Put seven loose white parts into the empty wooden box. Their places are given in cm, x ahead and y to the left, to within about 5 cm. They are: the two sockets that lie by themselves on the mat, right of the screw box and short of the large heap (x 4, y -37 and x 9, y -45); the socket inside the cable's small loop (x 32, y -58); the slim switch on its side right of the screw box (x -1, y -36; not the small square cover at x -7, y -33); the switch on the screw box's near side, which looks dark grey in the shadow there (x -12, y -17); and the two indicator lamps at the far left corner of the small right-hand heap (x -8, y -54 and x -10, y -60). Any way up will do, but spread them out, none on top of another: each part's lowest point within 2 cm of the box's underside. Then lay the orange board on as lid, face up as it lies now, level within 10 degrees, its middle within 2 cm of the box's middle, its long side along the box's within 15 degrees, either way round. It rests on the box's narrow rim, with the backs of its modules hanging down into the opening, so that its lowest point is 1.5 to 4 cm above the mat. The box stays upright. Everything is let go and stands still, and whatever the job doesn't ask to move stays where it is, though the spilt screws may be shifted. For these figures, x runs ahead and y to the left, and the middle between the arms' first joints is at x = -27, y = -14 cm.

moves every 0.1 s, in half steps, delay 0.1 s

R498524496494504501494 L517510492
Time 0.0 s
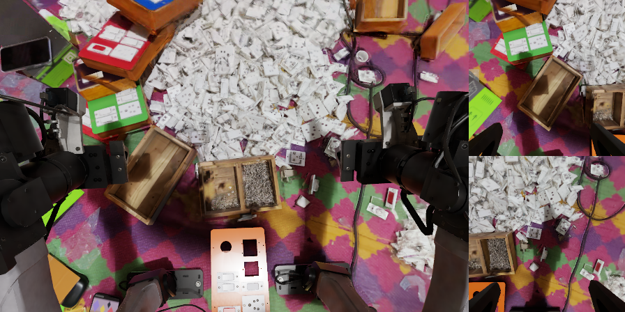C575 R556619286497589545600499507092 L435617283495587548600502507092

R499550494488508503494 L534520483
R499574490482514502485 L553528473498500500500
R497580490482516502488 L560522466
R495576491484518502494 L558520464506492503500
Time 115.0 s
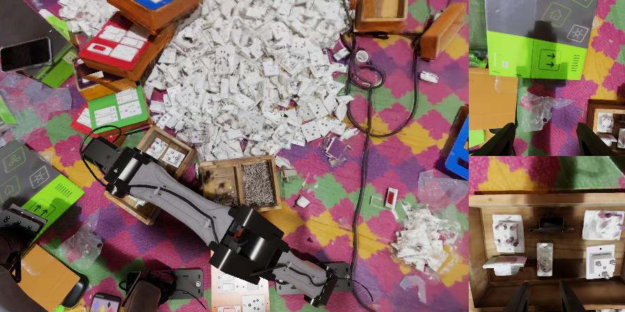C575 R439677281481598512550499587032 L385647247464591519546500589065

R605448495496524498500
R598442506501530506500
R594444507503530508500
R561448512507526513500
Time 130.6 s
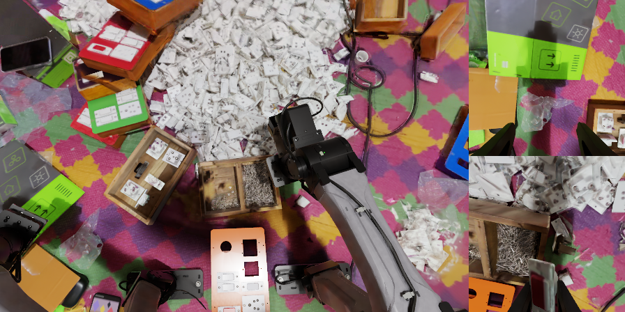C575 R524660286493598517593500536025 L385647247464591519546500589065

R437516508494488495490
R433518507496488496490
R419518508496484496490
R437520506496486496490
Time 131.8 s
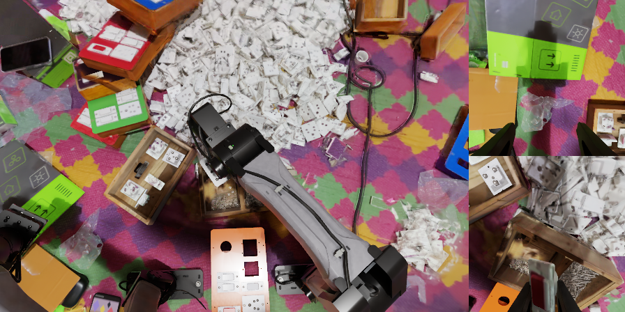C575 R488659288487598515580501561025 L385647247464591519546500589065

R436528502495484493490
R434530501495482493490
R417530504497480494490
R434534499497482494490
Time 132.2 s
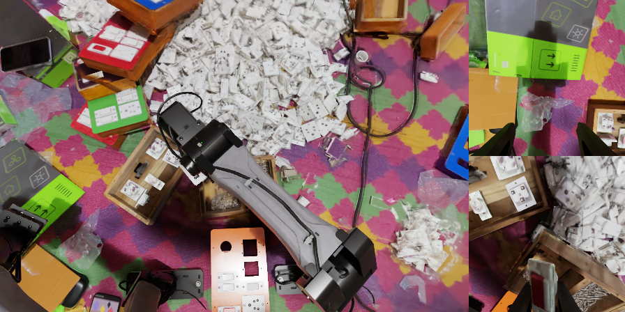C575 R476659289485598515574501567025 L385647247464591519546500589065

R436542498497480492490
R434546499497478492490
R417550506497474492490
R434552501497476492490
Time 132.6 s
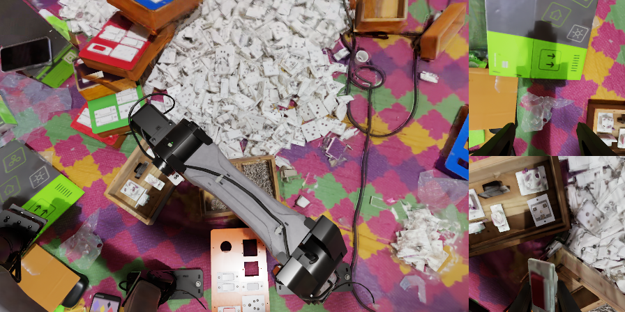C575 R464660289483598514568501573025 L385647247464591519546500589065

R440562498497476492490
R440570496497474492490
R425574502499472494490
R438570500499476494490
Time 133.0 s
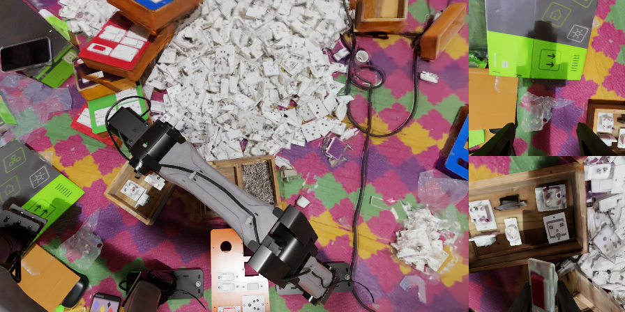C575 R453664289482597514561500579025 L385647247464591519546500589065

R452586497497478492490
R462594498497482494490
R466592503498484496490
R471592505498486498490
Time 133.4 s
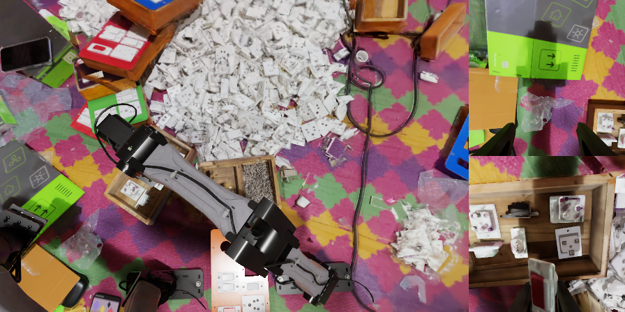C575 R447671289484598511555499584025 L385647247464591519546500589065

R476588504500488500490
R484590500498490498490
R488590499498492498490
R486584499498492498490
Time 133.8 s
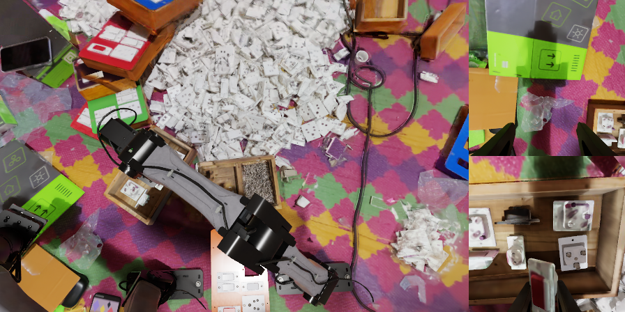C575 R446677289484598512553499585025 L385647247464591519546500589065

R488580499498492498490
R488576499498492498490
R490578497496492496490
R492578495496492496490
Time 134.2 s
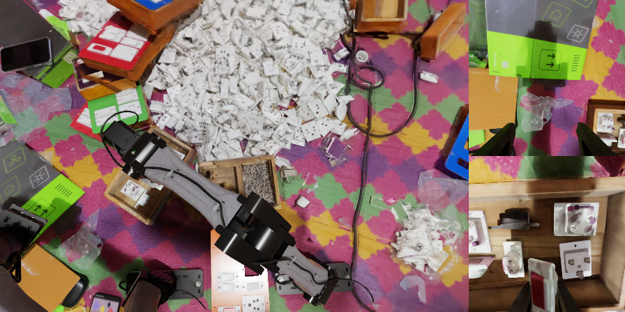C575 R445680290483598513553498585025 L385647247464591519546500589065

R495580493496492496490
R497574494496494496490
R495566493496494496490
R492558495496494496490
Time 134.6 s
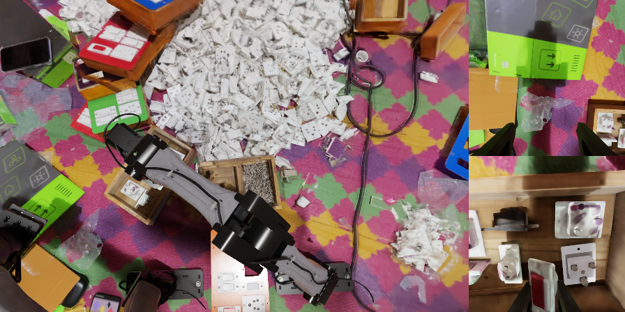C575 R445683290483598512553498585025 L385647247464591519546500589065

R494558495496494496490
R495558493496494496490
R495558493496494496490
R497552494496494496490
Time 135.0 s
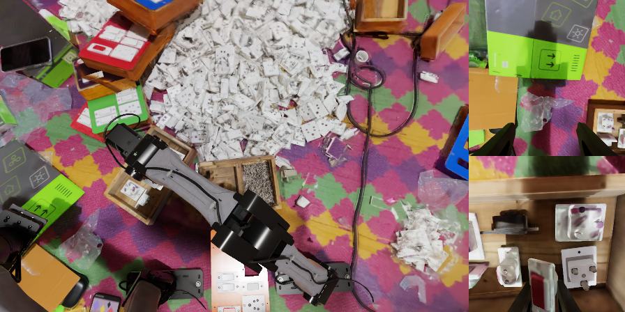C575 R444685290483598513553498585025 L385647247464591519546500589065

R499536494496494496490
R498512498
hold
hold
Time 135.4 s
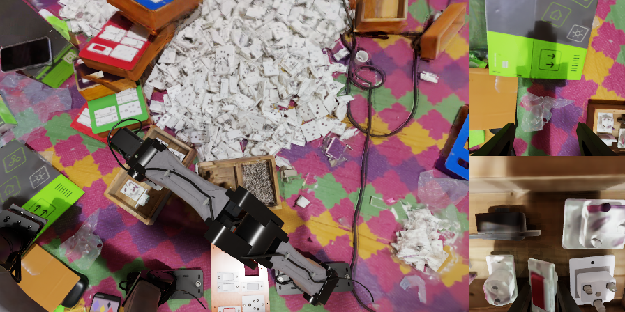C575 R444691289485598511551498586025 L385647247464591519546500589065

hold
hold
hold
hold
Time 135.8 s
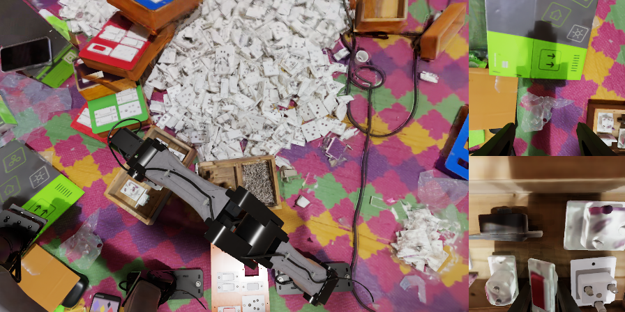C575 R444691289484598510550499587025 L385647247464591519546500589065

R500498500500500500514
R500498500500500500509
R500498500500500500507
hold
hold
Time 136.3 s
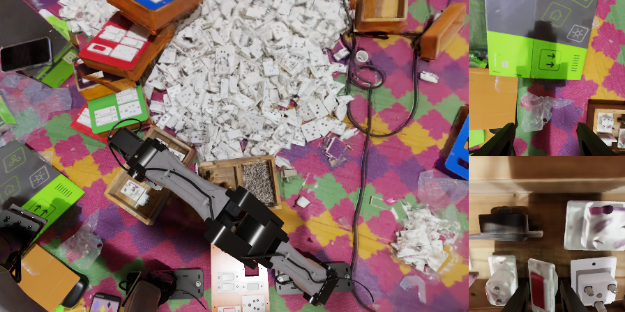C575 R444691289484598510550499587034 L385647247464591519546500589065

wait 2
R498474500
R496448502502500504500
R496400500503500506500
R501366494505500507500
R527374473504494504500
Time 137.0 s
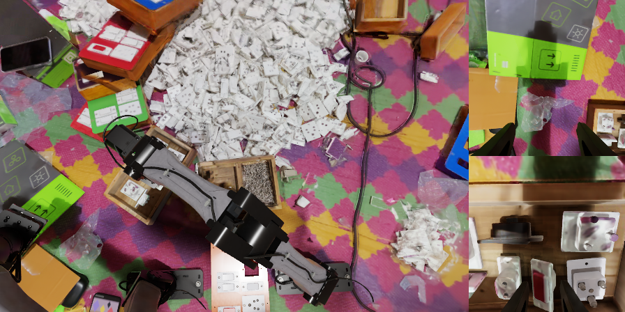C575 R442686290482598512550499587034 L385647247464591519546500589065

R553394451502490502500
R579414432500484500500
R564432444500486500500
R560446448500486502500
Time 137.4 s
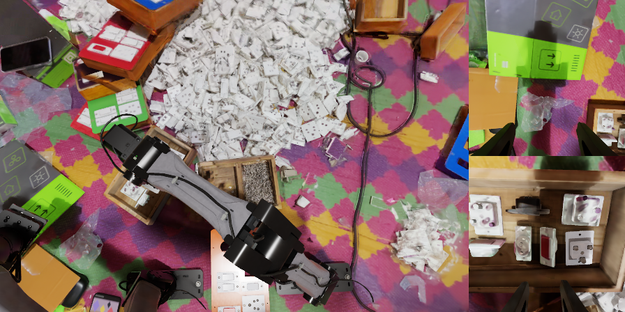C575 R449675284482598511546499589034 L385647247464591519546500589065

R560458448500484504500
R573464437500482502500
R551456455503484508500
R542454458507484513500
